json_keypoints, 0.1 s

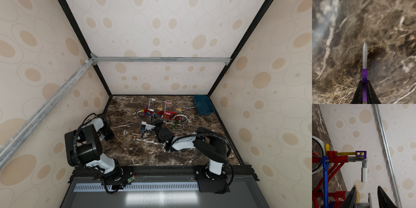R 326 72 216, 94 32 9, -2 -24 97, 34. L 235 417 26, -2 3 -100, 75 67 1, 7. Camera -55 63 793, 65 -1 -76, -1 -100 1
{"right": {"points": [213.1, 33.5, 204.4, 326.7, 78.1, 189.5, 325.8, 65.2, 242.0]}, "left": {"points": [238.2, 412.5, 146.0, 245.5, 425.7, 26.2, 225.3, 407.6, 26.0]}}

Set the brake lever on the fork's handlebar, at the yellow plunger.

{"right": {"points": [213.1, 33.5, 204.3, 326.8, 78.2, 189.2, 325.8, 65.1, 242.3]}, "left": {"points": [239.4, 413.3, 171.9, 246.2, 425.0, 52.2, 231.3, 411.7, 51.7]}}
